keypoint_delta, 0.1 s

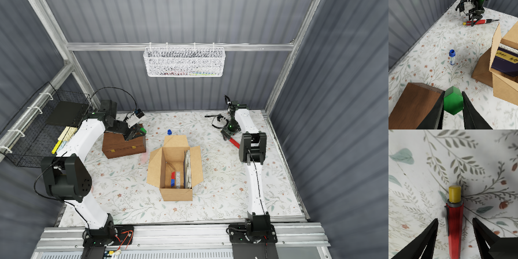R 215 857 650, -7 100 7, 77 1 64, 63. L -254 675 541, 62 71 34, 49 0 -87, 26. Camera 877, 0 77 64, 100 0 0

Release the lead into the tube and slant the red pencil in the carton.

R497525500507499492500502486 L500500500487500523513500477
